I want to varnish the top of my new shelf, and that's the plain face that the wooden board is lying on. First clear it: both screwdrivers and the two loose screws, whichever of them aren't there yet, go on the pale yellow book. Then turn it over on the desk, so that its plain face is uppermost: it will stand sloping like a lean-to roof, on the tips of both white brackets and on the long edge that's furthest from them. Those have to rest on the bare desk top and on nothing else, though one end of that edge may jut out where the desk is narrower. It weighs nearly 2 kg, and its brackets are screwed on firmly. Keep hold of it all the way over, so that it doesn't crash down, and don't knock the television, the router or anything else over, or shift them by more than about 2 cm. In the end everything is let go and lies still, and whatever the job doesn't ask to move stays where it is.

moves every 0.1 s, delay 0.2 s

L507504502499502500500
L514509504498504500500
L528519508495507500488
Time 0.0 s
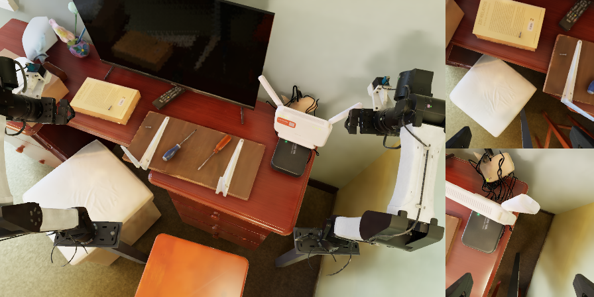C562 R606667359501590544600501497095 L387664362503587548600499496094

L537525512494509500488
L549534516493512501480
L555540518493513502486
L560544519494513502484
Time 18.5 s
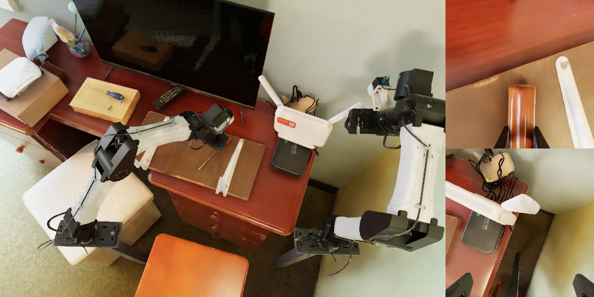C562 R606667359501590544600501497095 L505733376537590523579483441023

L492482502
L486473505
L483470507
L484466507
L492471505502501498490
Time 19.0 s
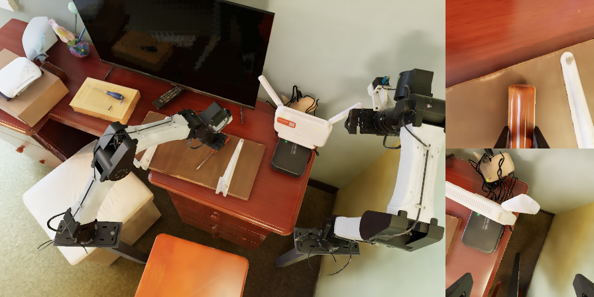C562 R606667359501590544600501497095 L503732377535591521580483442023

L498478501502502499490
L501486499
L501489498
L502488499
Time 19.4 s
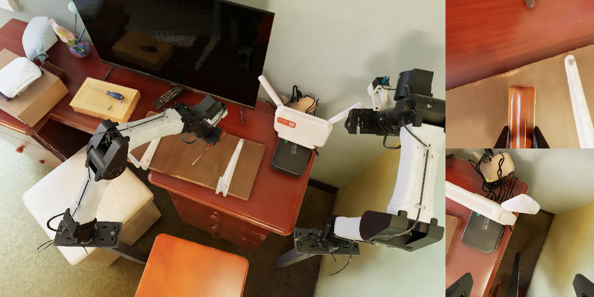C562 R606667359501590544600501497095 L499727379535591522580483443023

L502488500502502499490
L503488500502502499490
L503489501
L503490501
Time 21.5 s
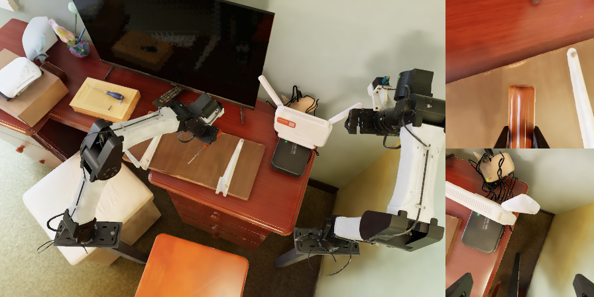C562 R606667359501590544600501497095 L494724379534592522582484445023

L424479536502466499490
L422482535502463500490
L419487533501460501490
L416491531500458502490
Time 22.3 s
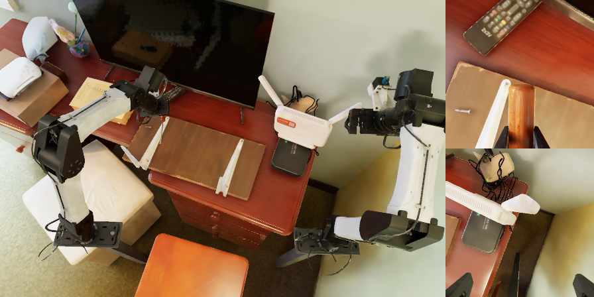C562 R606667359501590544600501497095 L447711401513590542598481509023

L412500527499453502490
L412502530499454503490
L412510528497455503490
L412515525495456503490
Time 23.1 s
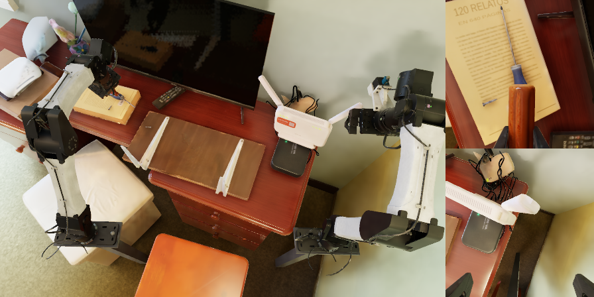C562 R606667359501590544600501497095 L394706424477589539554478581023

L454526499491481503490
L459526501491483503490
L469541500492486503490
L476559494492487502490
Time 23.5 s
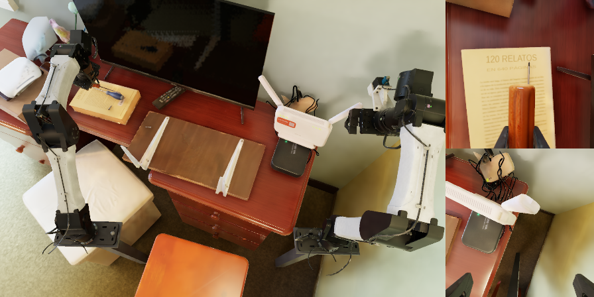C562 R606667359501590544600501497095 L375707431469589532531478592023

L484563489491490502490
L490551495495493503490
L492530503500496504490
L492525503501497504490
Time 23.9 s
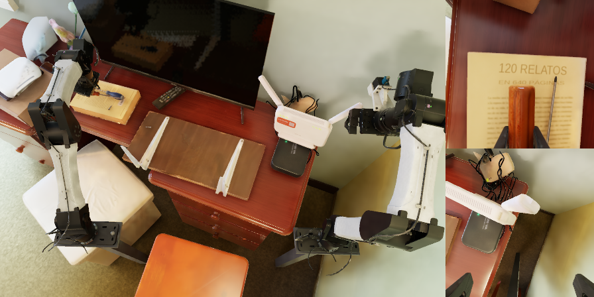C562 R606667359501590544600501497095 L371720429467592522523485596022

L492519501500497504490
L493513500499497504490
L493508499499497503517
L493508497498497503517
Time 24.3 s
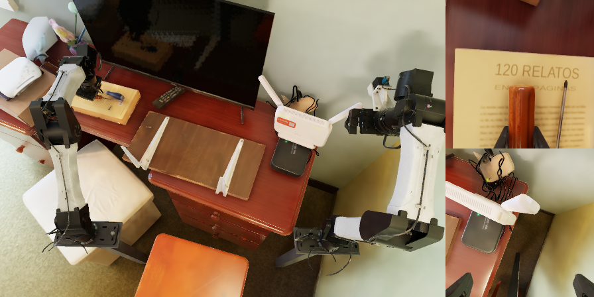C562 R606667359501590544600501497095 L370726430466591523522483596023

L493509497498497503514
L493509496498497503500
L494509496497498503500
L495509496497498502500
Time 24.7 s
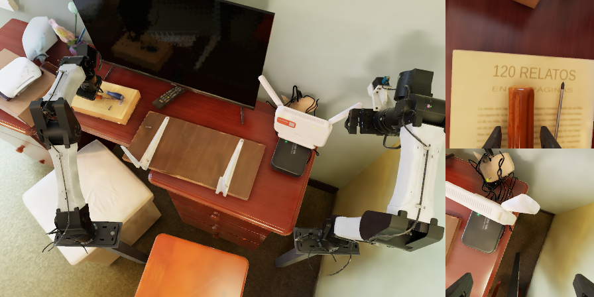C562 R606667359501590544600501497095 L370725431465591524521482596038

L497510496497499501500
L498510496
L499509497
L499507497
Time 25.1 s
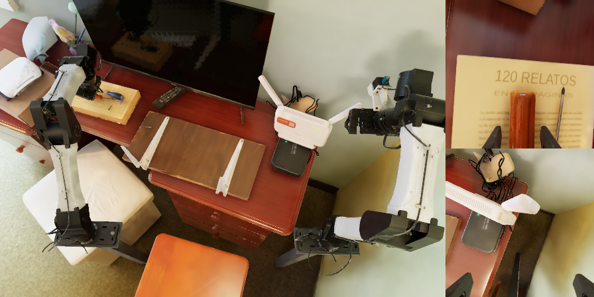C562 R606667359501590544600501497095 L369726431463590524520483596038

L500505497
L500503498
L500503498
L500503498
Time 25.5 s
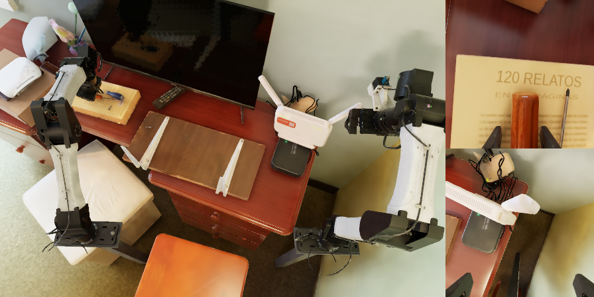C562 R606667359501590544600501497095 L369727431463590523520484597038

L500503498
L500503498
L500503499
L500503499
L500503499
L500503499
L500502499
L500503499
L500502499
L500502499
L500502499
L500502499
L501495498500500500508
L501487497500500500508
L502478495499500500505
L502469492
L503458494
L505448499503500500500
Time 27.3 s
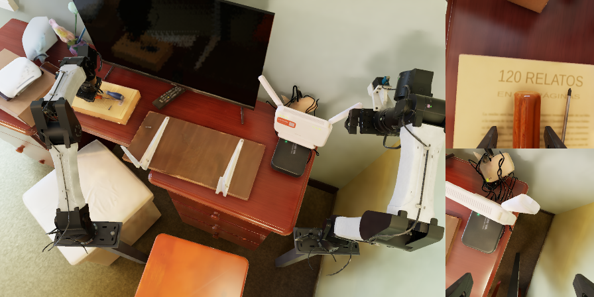C562 R606667359501590544600500497095 L369727429463591520520486597045

L509452499504500499500
L512460497503500498500
L515470492
L518471494501501497500
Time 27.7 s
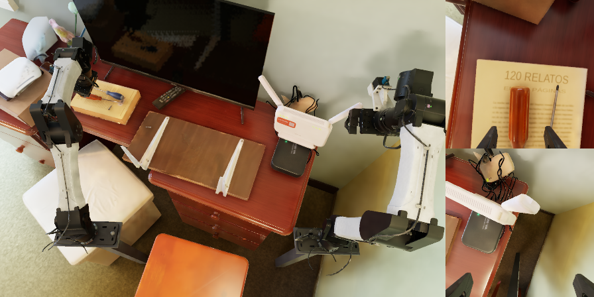C562 R606667359501590544600500497095 L368717428463591520519487597046

L519469496502501497500
L521466498504501497500
L543476486501501493496
L564487475498501490500
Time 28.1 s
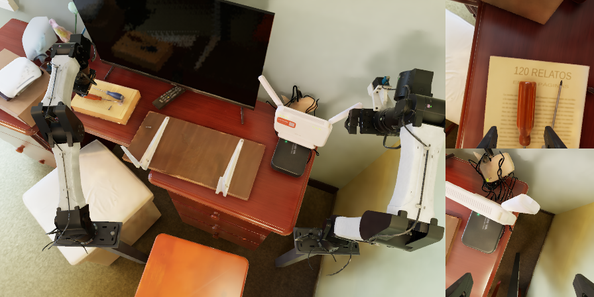C562 R606667359501590544600500497095 L369713426464592517517489598046

L581491469497500487494
L588479473502499485500
L586473477505497483495
L583476474504495482500
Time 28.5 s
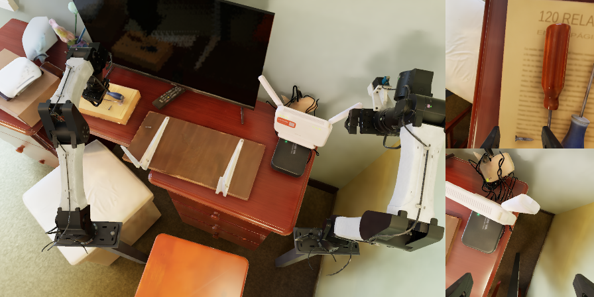C562 R606667359501590544600500497095 L386720416471596503517502598040

L581481472503495482500
L583485471502495482500
L581489475503495483500
L578491478504495484500
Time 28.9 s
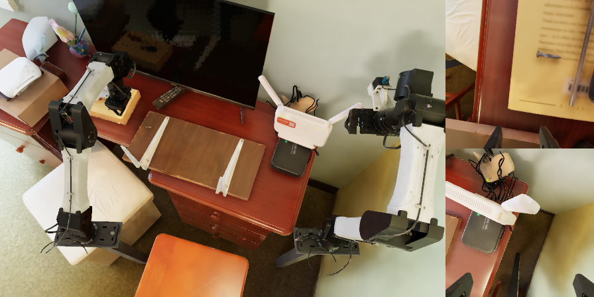C562 R606667359501590544600500497095 L409722406483599496515507599036

L559499487506495487500
L542505495507496489500
L526501504509497491500
L517494511511498492500
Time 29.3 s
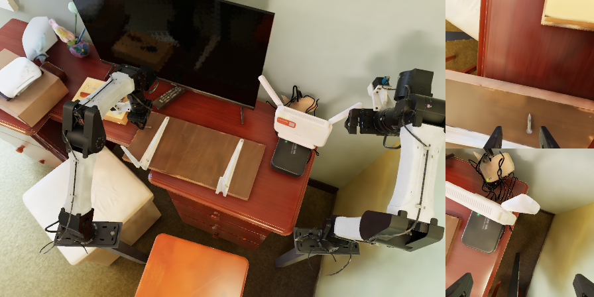C562 R606667359501590544600500497095 L429731396492599488513513598036

L515490514511499493500
L514494514510500494500
L514493513509500494500
L514493512508500494500
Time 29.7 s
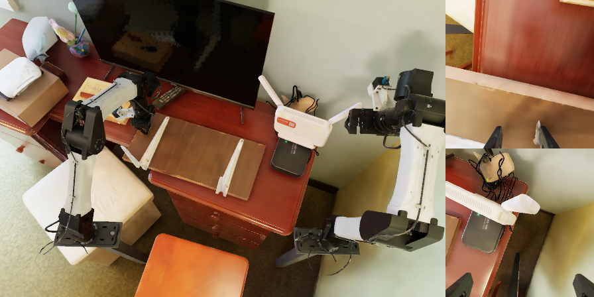C562 R606667359501590544600500497095 L430734394494599490511511599036

L514493512507500494500
L513493512507500495500
L513492512507500495500
L513493512507500495500
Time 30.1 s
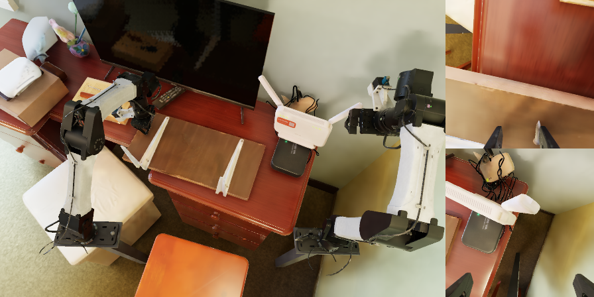C562 R606667359501590544600500497095 L430734394495599490511510599036

L513493512507500495500
L513493512507500495500
L513493512507500495500
L513493512507500495500
L513493512507500495500
L513493512507501495500
L513493512507501495500
L513491513507501495500
L513490514507501495500
L513492514507501495500
L513494514507501495500
L513494514507501495500
L513494514507501495500
L513494514507501495500
L513494514507501495500
L511494511506501496500
L507493505503501497500
L503493500
L501494497
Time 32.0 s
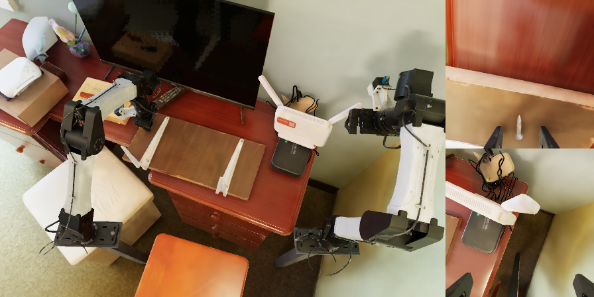C562 R606667359501590544600500497095 L433735399499600497511503599036

L500493497
L499494498
L499494498
L499494498
L499495498
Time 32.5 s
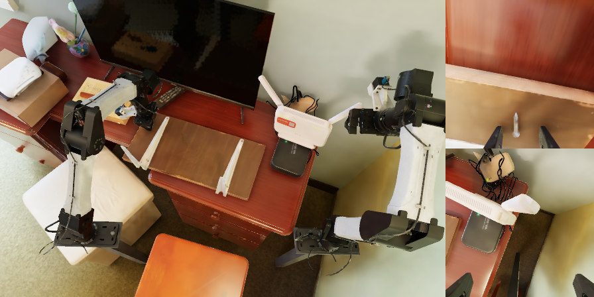C562 R606667359501590544600500497095 L433734399500600497511503599036

L500495499
L500496500
L500496501
L500496501
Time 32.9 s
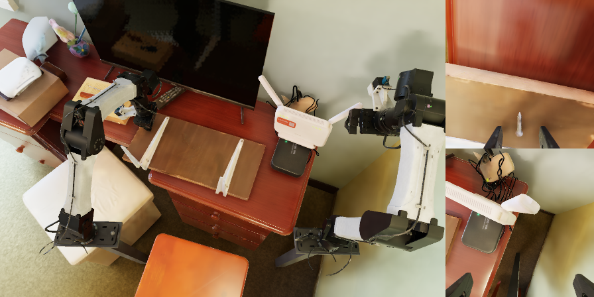C562 R606667359501590544600500497095 L433734398500600496511504599036

L500496501
L500496501
L500497501
L500498501
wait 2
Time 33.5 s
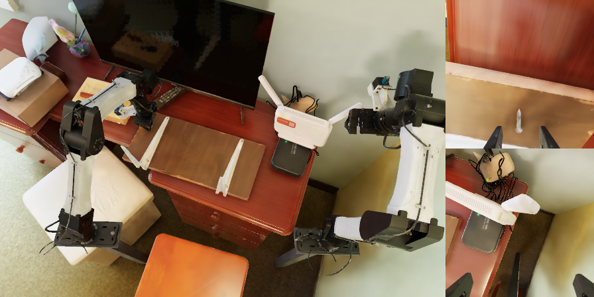C562 R606667359501590544600500497095 L433733398500600497511503599036

hold
L503501499
L507503497
L506503497
L505503498
L502503499
L500503500
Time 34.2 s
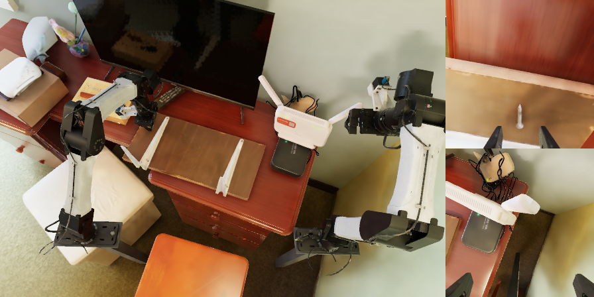C562 R606667359501590544600500497095 L435733398500600497512503599036

L500503500
L500503500
L500503499
L500503499
L500502499
hold
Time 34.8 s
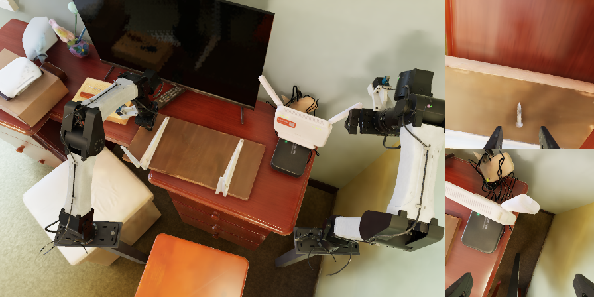C562 R606667359501590544600500497095 L435733398500600497512503599036

hold
hold
L500504499
L500508499
L500509499500500500491
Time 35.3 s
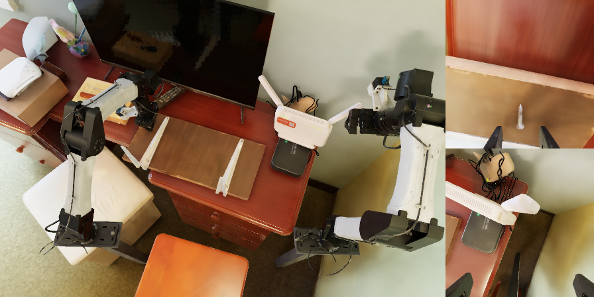C562 R606667359501590544600500497095 L435734398500600497511503599036

L500506501500500500491
L500506500499500501474
L499506498499500501479
L499505498499500501492
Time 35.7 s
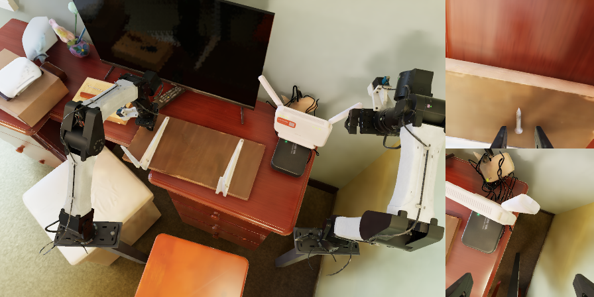C562 R606667359501590544600500497095 L435735398500600498511502599021

L499506498
L499505498
L499505498
L499499498
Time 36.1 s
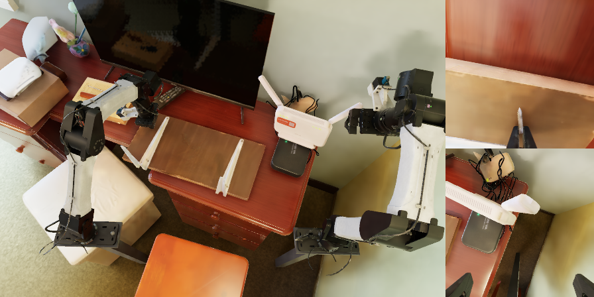C562 R606667359501590544600500497095 L435735398500600498511502599005

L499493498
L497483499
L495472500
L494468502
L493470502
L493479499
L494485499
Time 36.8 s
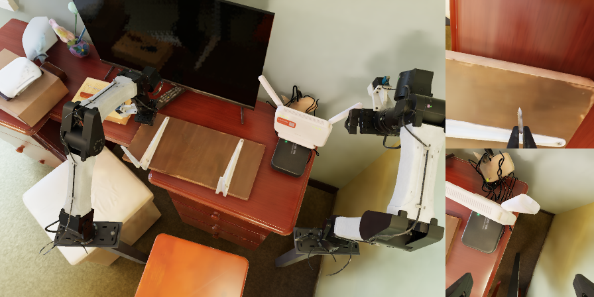C562 R606667359501590544600500497095 L435729398500600498511502599005

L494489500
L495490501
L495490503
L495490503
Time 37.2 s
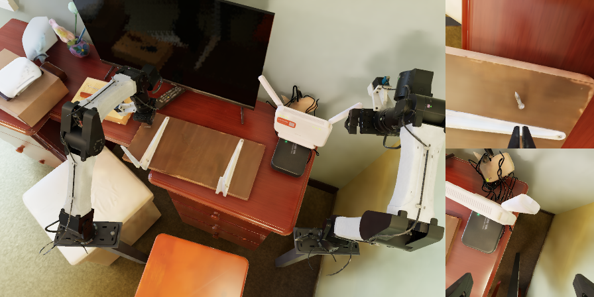C562 R606667359501590544600500497095 L435727397499600497511504599004

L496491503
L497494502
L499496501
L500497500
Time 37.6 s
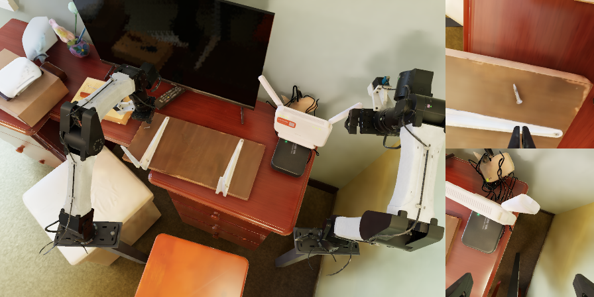C562 R606667359501590544600500497095 L434726398499600497511503599004

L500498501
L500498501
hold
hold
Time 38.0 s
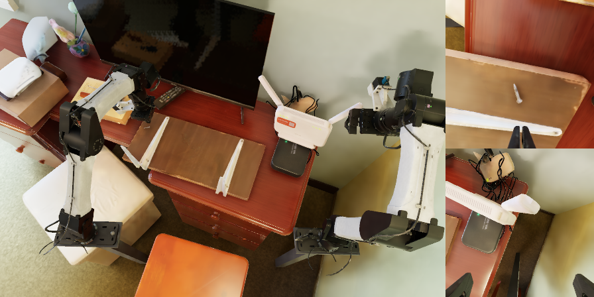C562 R606667359501590544600500497095 L434725398500600497512503599004

hold
L497506500500497500525
L495512500500493500525
L493517500500491500513
L494521500500489500500
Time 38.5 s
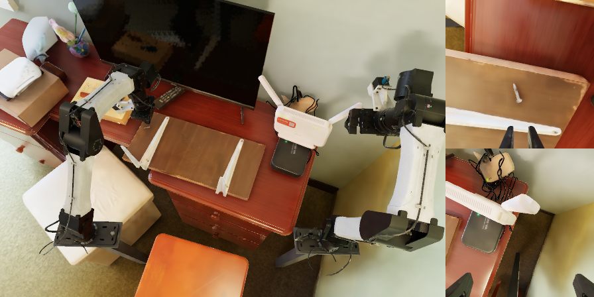C562 R606667359501590544600500497095 L433725398500600497511503599022

L497520501500492500500
L499517502501494499500
L501515502501497499500
L500515501
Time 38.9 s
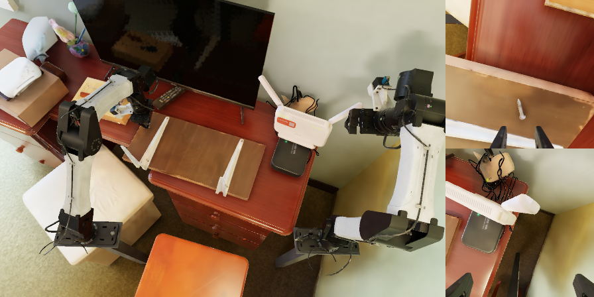C562 R606667359501590544600500497095 L431729398499600496504504600028

L501511501
L501509501
L501508500
L500508499
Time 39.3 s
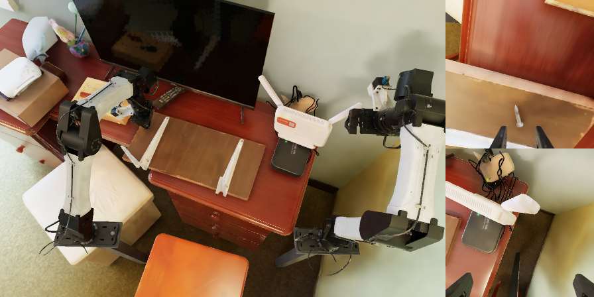C562 R606667359501590544600500497095 L431732398500600498503503600028

L500508498
L500508498
L500507498
L501505499
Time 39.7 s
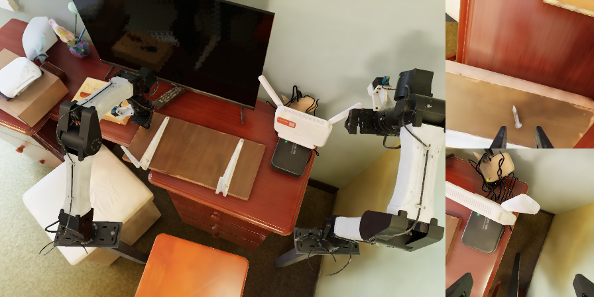C562 R606667359501590544600500497095 L431732398500600498503502600028

L501504499
L501503499
L500503499
L500503499
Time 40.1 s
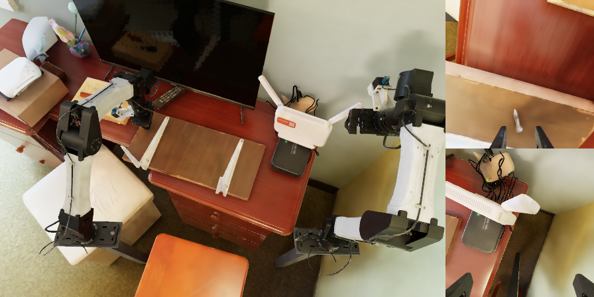C562 R606667359501590544600500497095 L431733398500600498502502600028

L500502499
L501502499
L501502499
L500502499
L500502499
L500502499
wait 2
L501505499
L501508499
L501509499
L501510499
L502509500500500500493
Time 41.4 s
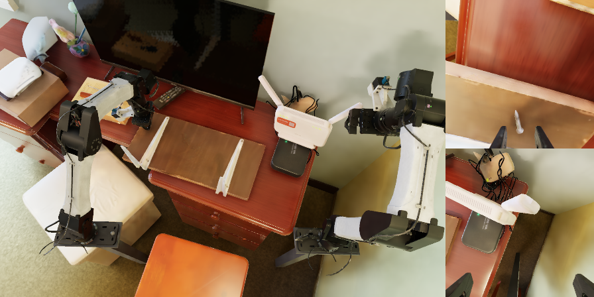C562 R606667359501590544600500497095 L431733398500600497501503600028

L502508500500500500493
L502506501500500500481
L502505500500500500484
L501505500499500501494
